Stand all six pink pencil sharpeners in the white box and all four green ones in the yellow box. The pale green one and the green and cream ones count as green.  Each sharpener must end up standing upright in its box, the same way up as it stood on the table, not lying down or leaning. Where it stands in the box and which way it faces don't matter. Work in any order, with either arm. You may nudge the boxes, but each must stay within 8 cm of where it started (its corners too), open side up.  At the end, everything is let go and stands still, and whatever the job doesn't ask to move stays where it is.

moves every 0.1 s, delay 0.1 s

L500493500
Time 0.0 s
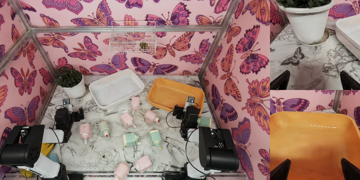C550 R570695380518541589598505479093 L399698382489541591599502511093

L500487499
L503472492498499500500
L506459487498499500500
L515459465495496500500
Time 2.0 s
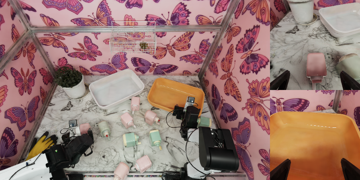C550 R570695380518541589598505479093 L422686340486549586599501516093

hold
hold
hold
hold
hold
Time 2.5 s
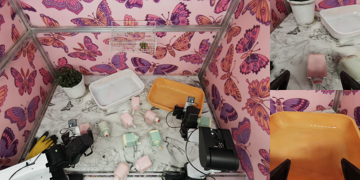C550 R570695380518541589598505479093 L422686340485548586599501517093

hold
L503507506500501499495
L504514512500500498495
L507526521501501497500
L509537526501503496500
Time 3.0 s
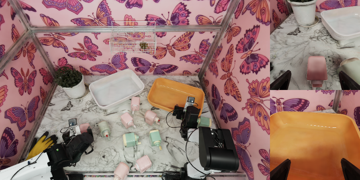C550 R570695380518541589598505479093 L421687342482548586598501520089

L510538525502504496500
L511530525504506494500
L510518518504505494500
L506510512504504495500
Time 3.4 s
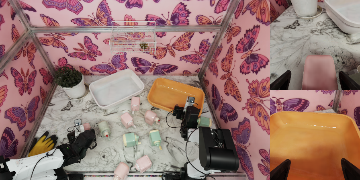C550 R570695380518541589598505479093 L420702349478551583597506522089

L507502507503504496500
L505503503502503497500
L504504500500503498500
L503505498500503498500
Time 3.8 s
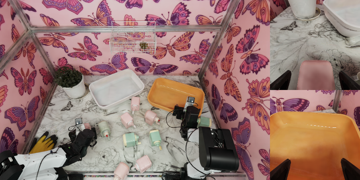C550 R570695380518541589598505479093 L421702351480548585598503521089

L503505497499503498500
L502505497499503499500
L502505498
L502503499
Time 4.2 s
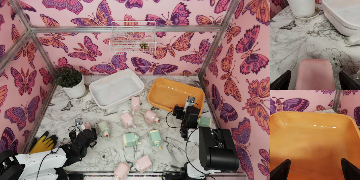C550 R570695380518541589598505479093 L421703350482549585598503520089

hold
hold
hold
hold
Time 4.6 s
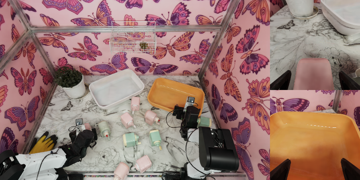C550 R570695380518541589598505479093 L422703350483549585598502518089

hold
L499500499500500500460
L499500500500500500460
L499500500500500500460
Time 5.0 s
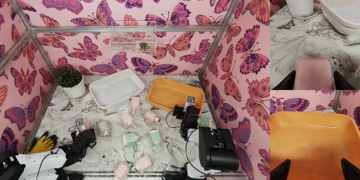C550 R570695380518541589598505479093 L422703350483549585598502518056

L500500500500500500460
L500500500500500500460
L499500500500500500460
R500495500 L499491499
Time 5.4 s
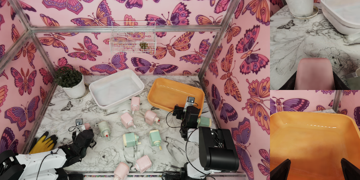C550 R570695380518541589598505479093 L422703350483549585598502518056

R500489499 L498483499499500501490
R497480495497499500500 L498464498498499502490
R493470493496499500500 L498447500498499502490
R484471485492497501500 L504434507498501502490
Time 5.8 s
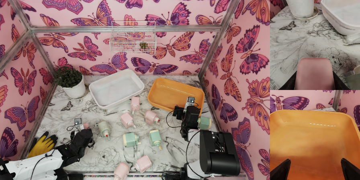C550 R570691378517543588598504479093 L422695350484550585598502517056

R474481475486494501500 L506435511497502503490
R469496464480493501500 L519449533496507503490
R468504458477494501500 L532459553497512502490
R468505457476495500500 L546468572500516500490
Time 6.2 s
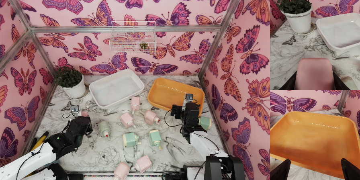C550 R560684371509552585599503487093 L426676359487550585599501515056

R470504456477495499500 L558470583504520498490
R472503456478496499500 L562466587509521495490
R474503456480496498500 L562460591512520493490
R474504457481497497500 L560464591512519493490
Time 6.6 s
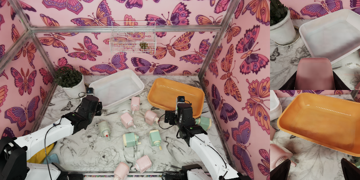C550 R548683359502568574600501497093 L441675383500555583600504498056

R475503458482497497500 L557470590510518494490
R476504459482497496500 L555478587509518495490
R477504460483498496500 L554484585507518496490
R476505461484498496500 L554495584507518496490
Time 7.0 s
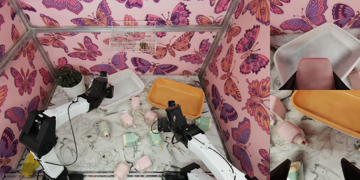C550 R538685349497578562600499506093 L455674408513553584599501484056

R476508462485498496500 L554504583506518497490
R475508467487497497500 L549508575504516498490
R474506473489497499500 L545507568502515499490
R481501484494499500500 L528501547501509500490
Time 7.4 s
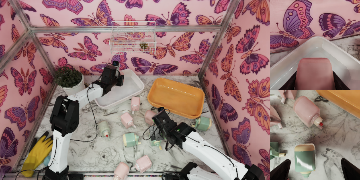C550 R527688337495587549599498515093 L471679434526550583595500470056

R486497493497500501500 L514496529500504501490
R494495498 L504495510
R497494500 L502493505
R498494500 L502495504
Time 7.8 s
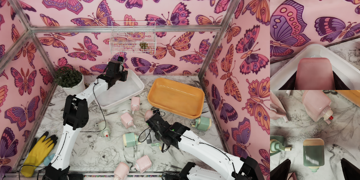C550 R523689334494589545599498517093 L475680443529552581594501466056

R498494500 L503494505
R498494500 L504492506503500499490
R498494501 L503492505503500498490
R499495501 L503494503
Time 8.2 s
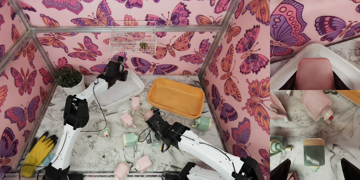C550 R523689334493589545599499517093 L475680444528552581594501466056

R500497500 L502497502
L502497502
L502497502
L502498501
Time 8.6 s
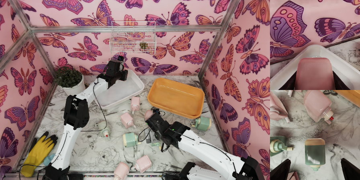C550 R522688334493589545599499517093 L476679444529551581594501466056

L501498501
L501498501
hold
hold
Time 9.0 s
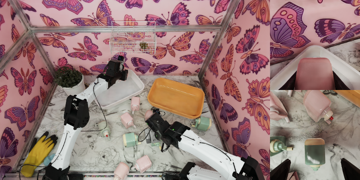C550 R522688334493589545599499517093 L476679444529551581594501466056

hold
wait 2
R498507503501499501495 L502509503
R496515505501499501495 L504517507
R494528508501498501500 L507532513
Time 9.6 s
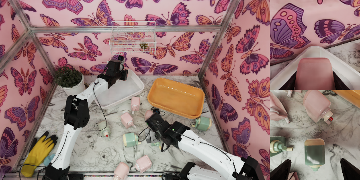C550 R522688335493589546599499516090 L476679445529550582594501466056

R495540509500498501500 L508544516500499500490
R497541507 L508548516
R497535507 L506546515
R496523505501498502500 L504532513
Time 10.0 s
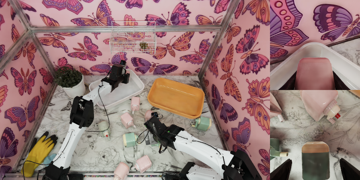C550 R522698336494589545599498517089 L478695450529551581594501466056

R497517503 L504517510
R498510502 L503502507
R501509500 L502500503
R502508498
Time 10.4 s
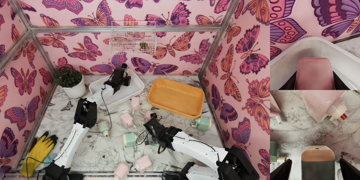C550 R520702338493588547598499517089 L480702453529550582594501466056

R503509497
R503509496
R503510496
R502508496
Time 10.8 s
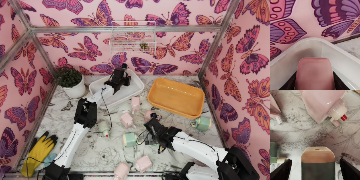C550 R521702338493588547598499518089 L480702453529550582594501466056

R500504498
hold
hold
hold
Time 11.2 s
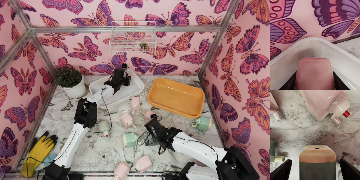C550 R521704337492589545598499519088 L480702453529550582594500466056

hold
hold
R501500500500500500460 L499499501500500501533
R501501500500500500460 L499499501500500501533
R501500500500500500460 L499500500499500501528
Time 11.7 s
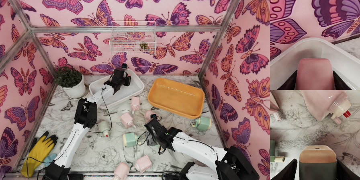C550 R521704337492589545598500519062 L480701453529549582594500466073

R500500500500500500460 L499508497497500502500
R500500500500500500460 L498514496496500502500
R501500500500500500460 L498514496496500502500
L497513496496500502500
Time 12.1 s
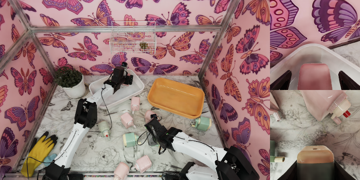C550 R521704337492589545598500519055 L480698454530547583594500466088

R501491499 L497505493496500502500
R501482498499500499490 L496496491496500502500
R503462498 L495477487497500501500
R503441500499500499490 L495448486
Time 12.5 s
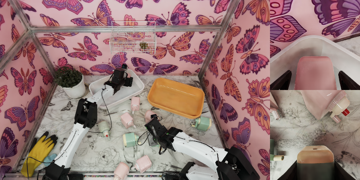C550 R522703336493590543598498519055 L479705452528553580594501466088

R509424512 L498427479504501498500
R518421518500499500490 L501414475507503497500
R529439526498497499490 L507421454507507497500
R533456530498494499490 L517433436506511497500
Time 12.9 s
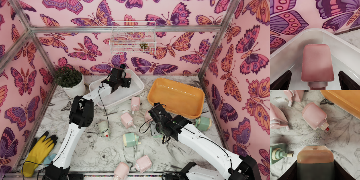C550 R525681343492588546599501516055 L476697444527558577594501466088

R533475535498492499490 L525449417504515497500
R529482540500490500490 L530452411505517497500
R527482545502490502490 L530455409505518496500
R526479549505491503490 L526456410505518496500
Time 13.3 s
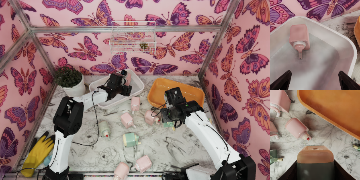C550 R539675354494591542599500514055 L480691416535562570589501455088

R527479552506492503490 L523461410504517497500
R528480553507493502490 L521467409502516498500
R530483553507494502490 L520474407501516499500
R531486553507495502490 L518481406500515500500
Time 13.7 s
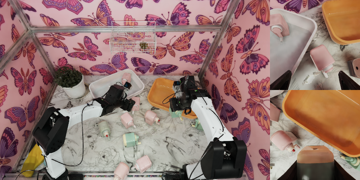C550 R553674370492591541599501515055 L487684382547564561578501438088

R532488553507496502490 L514489404499514501500
R532490553507496501490 L511494406498512502500
R532492553507496501490 L508498407497510502500
R533493553506496501490 L507499409497509503500
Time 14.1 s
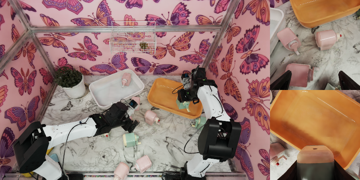C550 R567676385492591541599502515055 L494684349556567549565502424088

R533495553506497502490 L505503410498509503500
R534498552505497502490 L505505412498508503500
R532502545503498501490 L504508417498507502500
R531504541502498500490 L506508423498507501500
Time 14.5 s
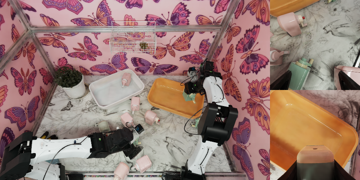C550 R579678399492590543599502514055 L498687321559571538552503415088

R521501529 L503503447498504500500
R512498519502499500490 L501499469499501498500
R502493509 L498497490
R497490506 L496497500500497499500
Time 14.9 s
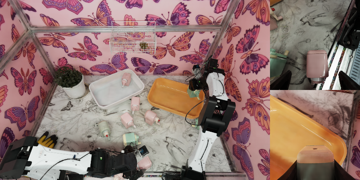C550 R588682407494590542599501513055 L500689302562572531544502410088

R497489506503498501490 L496497502
R497490506503498501490 L496497501
R497490506503499501490 L496497501
R497490506503499501490 L496497501
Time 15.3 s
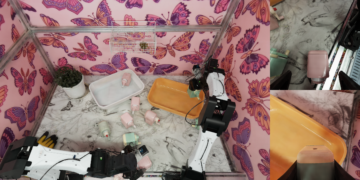C550 R588682407494590543599500514055 L500689302561572532545501411088

R497491506503499501490 L497497501
R497495504 L497497500
R497499502 L498497500
R498502500 L499496500
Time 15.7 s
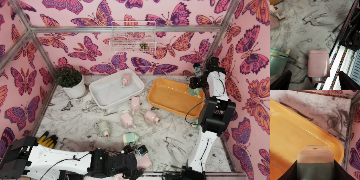C550 R588679408493589545599500514055 L500689302561573533546502411088

L500497499
hold
hold
hold
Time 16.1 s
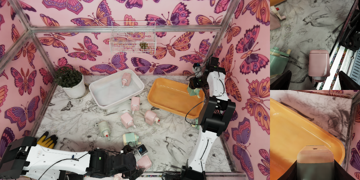C550 R587679408493589545599501515055 L499689302561572533546501411088

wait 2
R500509500 L505507500
R500517501 L510514499500500499500
R500532502501500499490 L517526500500501498500
R500541504 L522536500
R501543505503501499490 L521537502
R502537508505501498490 L520530503
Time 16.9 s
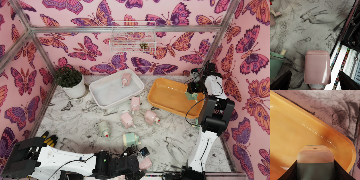C550 R586693406491591541599503515055 L503699302559573533546502411088

R503528508505501498490 L516517504500501497500
R502523507504501498490 L512510503500501497500
R502514506503501499490 L509505502
R502509504 L507504501
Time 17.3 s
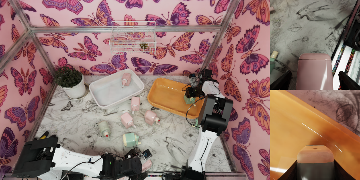C550 R587701407492590543599502515055 L505702302561572533546502411088

R502505503 L505506501
R501504501 L504507501
R500505500 L503507501
R500505499 L503507500
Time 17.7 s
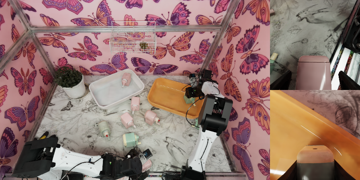C550 R587701408493589545599501515055 L506702302562571533546501411088

R500505498 L503506500
R500505498 L502503500
R500503499
hold
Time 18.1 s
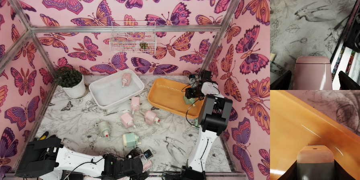C550 R587702408492589545599501514055 L506703302562572532545501411088

hold
hold
hold
R501500500499500499533 L500500500500500500460
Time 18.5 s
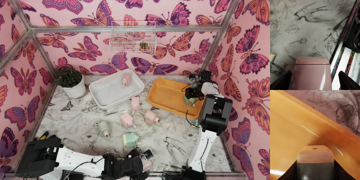C550 R587702408493589545599501514055 L507703302562572532545501411088

R501500500499500499533 L500500501500500500460
R501500500499500499528 L500500501500500500460
L500500500500500500460
L500500500500500500460
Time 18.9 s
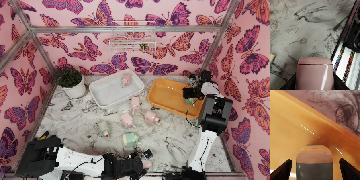C550 R587703408493589545599501514087 L507703302562572532545501411056

L500500500500500500460
hold
R499492499 L499491500
R498484498 L499483500
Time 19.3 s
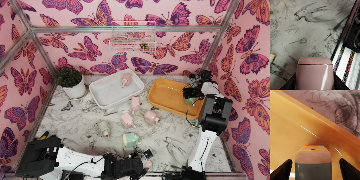C550 R587702408494589545599500513087 L507703302562572532545501411056

R498469495498498501500 L496462502500500502490
R498456491498496501500 L494442504
R499454480496489501500 L489421522500498500490
R499459468493483501500 L482413538500497498490
